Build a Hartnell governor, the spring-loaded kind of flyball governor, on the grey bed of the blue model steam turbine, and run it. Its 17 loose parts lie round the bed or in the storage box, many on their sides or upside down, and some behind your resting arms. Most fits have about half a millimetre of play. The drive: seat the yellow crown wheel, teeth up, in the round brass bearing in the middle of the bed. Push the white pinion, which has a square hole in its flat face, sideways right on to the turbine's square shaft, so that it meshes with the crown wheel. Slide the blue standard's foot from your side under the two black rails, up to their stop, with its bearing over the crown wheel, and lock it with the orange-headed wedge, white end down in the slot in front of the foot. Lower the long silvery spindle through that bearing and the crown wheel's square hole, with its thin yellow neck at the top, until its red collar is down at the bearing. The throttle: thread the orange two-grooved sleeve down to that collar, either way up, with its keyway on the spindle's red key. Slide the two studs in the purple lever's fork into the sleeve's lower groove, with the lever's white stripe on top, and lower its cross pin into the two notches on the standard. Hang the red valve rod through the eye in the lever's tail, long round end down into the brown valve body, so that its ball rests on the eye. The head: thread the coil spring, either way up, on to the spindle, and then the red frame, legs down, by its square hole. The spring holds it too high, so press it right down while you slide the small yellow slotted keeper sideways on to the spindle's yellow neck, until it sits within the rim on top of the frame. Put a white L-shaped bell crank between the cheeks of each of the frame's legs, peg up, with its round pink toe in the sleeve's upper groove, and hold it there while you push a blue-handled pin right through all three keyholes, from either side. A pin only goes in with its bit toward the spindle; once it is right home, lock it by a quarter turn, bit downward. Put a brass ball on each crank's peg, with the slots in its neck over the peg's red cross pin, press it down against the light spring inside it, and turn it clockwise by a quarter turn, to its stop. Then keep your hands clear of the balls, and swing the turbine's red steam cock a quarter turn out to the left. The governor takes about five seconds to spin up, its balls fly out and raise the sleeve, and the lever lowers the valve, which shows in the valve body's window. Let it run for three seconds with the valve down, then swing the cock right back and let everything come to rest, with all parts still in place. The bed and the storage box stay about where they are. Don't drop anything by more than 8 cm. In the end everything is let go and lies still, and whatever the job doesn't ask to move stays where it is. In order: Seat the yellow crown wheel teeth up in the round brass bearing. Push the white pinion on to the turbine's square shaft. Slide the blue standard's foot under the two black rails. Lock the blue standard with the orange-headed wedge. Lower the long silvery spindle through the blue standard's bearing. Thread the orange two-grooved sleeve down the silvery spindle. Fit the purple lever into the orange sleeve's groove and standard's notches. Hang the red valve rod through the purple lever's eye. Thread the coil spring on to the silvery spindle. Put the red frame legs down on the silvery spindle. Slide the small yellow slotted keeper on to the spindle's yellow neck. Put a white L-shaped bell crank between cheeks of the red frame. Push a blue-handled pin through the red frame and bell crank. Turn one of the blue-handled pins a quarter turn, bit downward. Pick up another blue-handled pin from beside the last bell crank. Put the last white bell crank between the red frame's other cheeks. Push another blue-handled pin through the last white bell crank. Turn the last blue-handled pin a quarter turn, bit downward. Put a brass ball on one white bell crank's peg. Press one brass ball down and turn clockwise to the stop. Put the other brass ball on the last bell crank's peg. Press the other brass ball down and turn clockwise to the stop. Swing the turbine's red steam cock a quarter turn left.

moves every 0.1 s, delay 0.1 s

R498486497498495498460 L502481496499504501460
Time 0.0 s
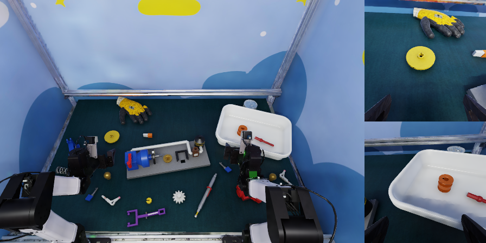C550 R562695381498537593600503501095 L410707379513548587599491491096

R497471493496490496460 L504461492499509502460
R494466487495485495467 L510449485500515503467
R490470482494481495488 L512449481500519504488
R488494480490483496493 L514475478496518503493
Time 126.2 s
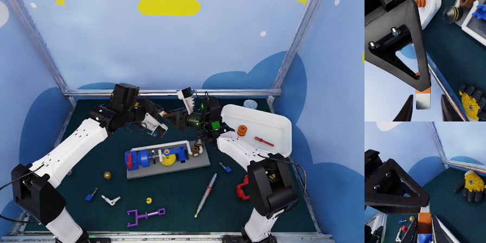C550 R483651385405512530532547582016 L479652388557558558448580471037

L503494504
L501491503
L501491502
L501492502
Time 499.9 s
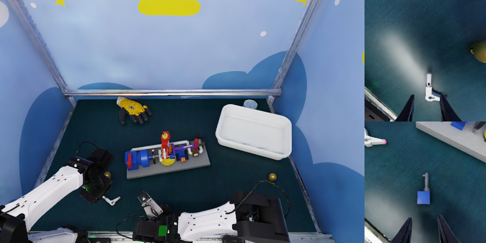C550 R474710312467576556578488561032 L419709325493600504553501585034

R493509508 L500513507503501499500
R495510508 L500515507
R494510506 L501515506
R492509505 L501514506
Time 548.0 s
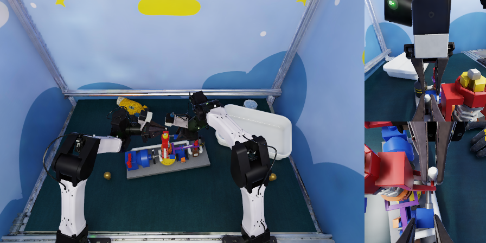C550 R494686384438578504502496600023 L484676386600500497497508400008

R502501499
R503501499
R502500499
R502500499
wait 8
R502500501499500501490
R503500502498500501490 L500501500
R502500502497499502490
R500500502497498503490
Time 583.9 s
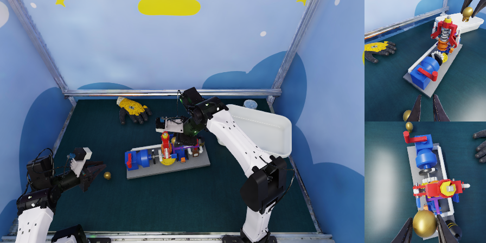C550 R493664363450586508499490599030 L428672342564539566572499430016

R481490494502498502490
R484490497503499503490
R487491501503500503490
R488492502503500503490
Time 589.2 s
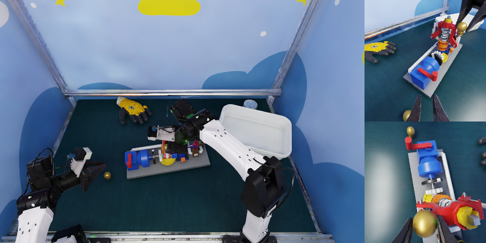C550 R485672360446584510500488599030 L428672342564539566572499430016

R498499500
R498499500
R498499500
R498499500
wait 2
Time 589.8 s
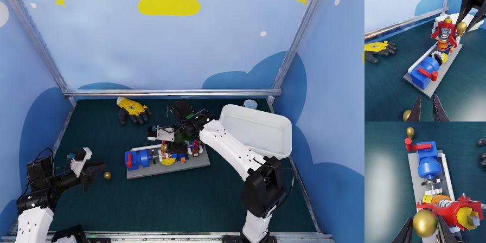C550 R484672360446584510499488599030 L428672342564539566572499430016

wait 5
R500501500
R499502500499501500490
R499503500
R499504500
R500505500
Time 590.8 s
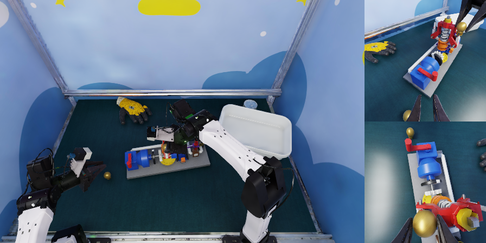C550 R484672360446584511499487599030 L428672342564539566572499430016

R500505499501501500490
R500504499
R499503499502501501490
R499503500502501501490
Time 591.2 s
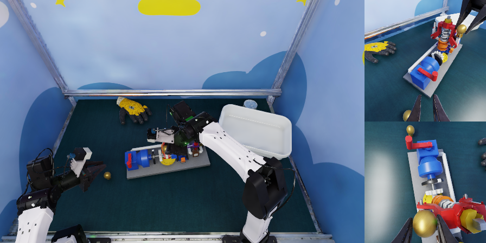C550 R484674360446584512499486599030 L428672342564539566572499430016

R499504500502501501490
R499504500502501500490
R499505500503501500490
R500505500
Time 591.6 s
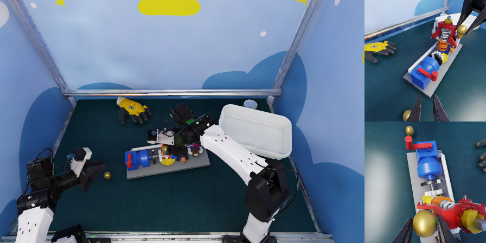C550 R484674359445583514499482598030 L428672342564539566572499430016

R500504501
R500504501
R500504501
R500504501
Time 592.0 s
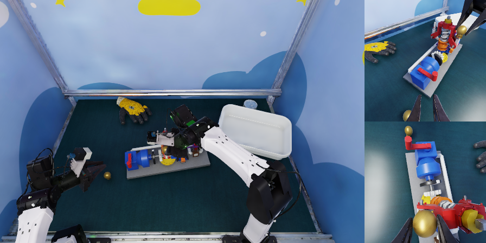C550 R484674359445582516499480598030 L428672342564539566572499430016

R501504500
R501504500
R501504500
R501503500
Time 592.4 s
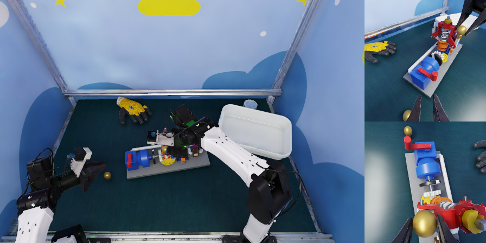C550 R484674359445582516500480598030 L428672342564539566572499430016

R501503500
R501503500
R501503500
R501503500
R501503500
R501503500
R501503500
R501503500
R501503500
R501503500
R501503500
R501503500
R501502500
R501502500
R501502500
R500502499
R500503499
R501504499
R501504499500501500490
R501505499500502500490
R501506499500503500490
R501506498500504499490
R501506498500503499490
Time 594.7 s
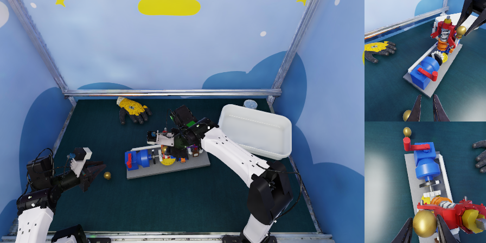C550 R484674359444581517501480598030 L428672342564539566572499430016

R501506499
R502506499
R502506499
R502506499
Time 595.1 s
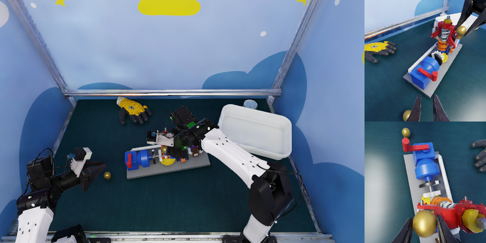C550 R483674359444581518503480598030 L428672342564539566572499430016

R502506499
R502506499
R502506499
R503506499500497498490
R504506499501493498490
R504506499501491498490
R503506498500491498490
R502506498499497499490
R500505497499503499490
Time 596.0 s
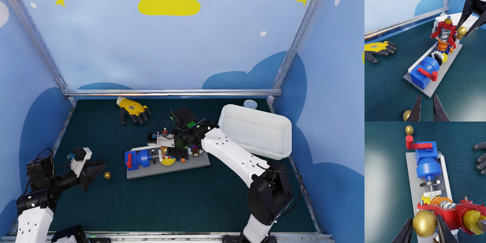C550 R484675359444581516497479598030 L428672342564539566572499430016

R500503497499506500490
R501504498499509500490
R502504498499507499490
R503503498499505499490
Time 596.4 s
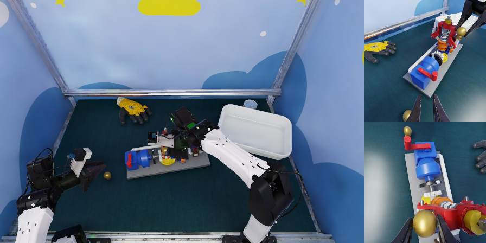C550 R484675359444581518501479598030 L428672342564539566572499430016

R503503498499504499490
R504504498499503499490
R504504498
R504504498
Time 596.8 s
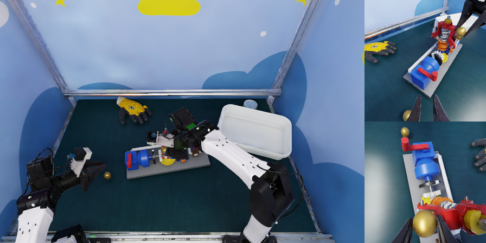C550 R483675359444581519504480598030 L428672342564539566572499430016

R504504497
R504504497
R504504498499509498490
R504504498499517498490
R504504498498524499490
R506504499498528499490
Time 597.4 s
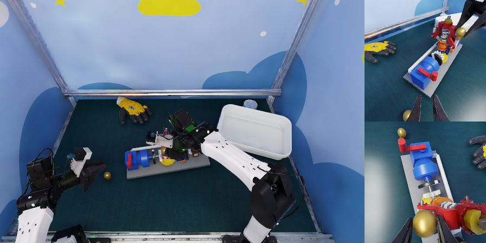C550 R483675359445580523511479597030 L428672342564539566572499430016

R507504500497530499490
R508504500497531499490
R508504500497532500490
R509504500497532500490
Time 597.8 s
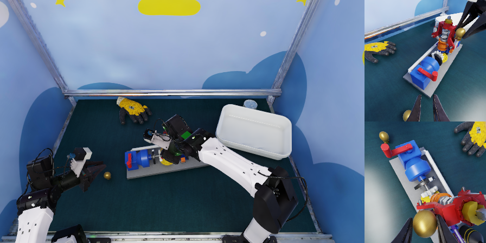C550 R482675359453581536535480591030 L428672342564539566572499430016

R510504500497532500490
R510504500497532500490
R510504500496532500490
R508504501496532500490
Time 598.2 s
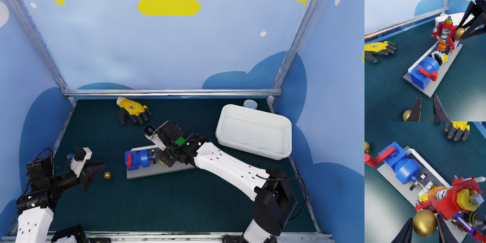C550 R483675359464580547560482578030 L428672342564539566572499430016

R507504501497531500490
R508504500497531499490
R508504500497531500490
R508504500497531500490
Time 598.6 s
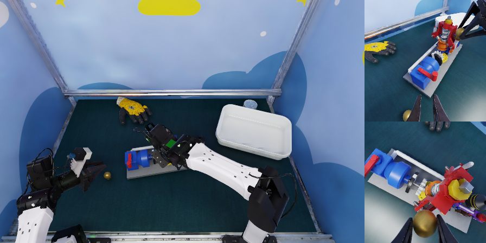C550 R483675359477581554579483559030 L428672342564539566572499430016

R509504500497531500490
R509504500498531500490
R509504500498531499490
R509504499498532499490
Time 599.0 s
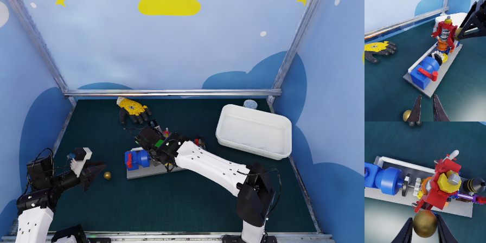C550 R483675359492582556592485535030 L428672342564539566572499430016

R509504499498531499490
R510504499498531500490
R511504498498531499490
R510504497498531499490
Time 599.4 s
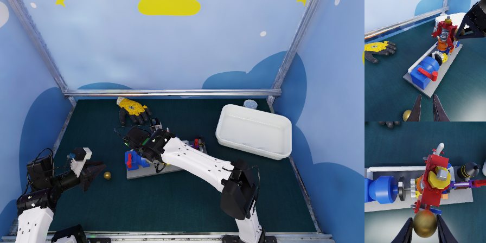C550 R482675359507583555599486509030 L428672342564539566572499430016

R510504497499523499490
R510504497499515498490
R510504497499508498490
R506503499499505498490
